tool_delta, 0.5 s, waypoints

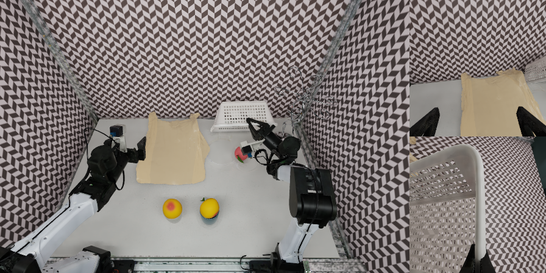R 170 616 577, -68 -24 70, 0 -95 -32, 5. L -274 621 498, 15 17 97, 99 -1 -15, 90. Camera 892, -1 78 63, 100 1 0

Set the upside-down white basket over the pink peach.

R500500499501499501513 L499500500499500500501
